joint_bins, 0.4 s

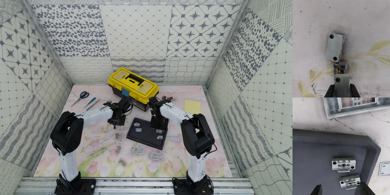R joints 28 109 79 -60 0 41, 308 -140 62, 0 0 -100, -22 -98 0, 48. L joints -33 112 79 -46 -20 -24, 364 133 47, 29 17 -94, -10 -97 -21, 20. Camera -109 -63 886, 63 0 -77, 0 -100 0

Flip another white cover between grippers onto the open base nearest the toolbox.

127 127 127 129 127 128 139 128 129 126 131 128 128 22
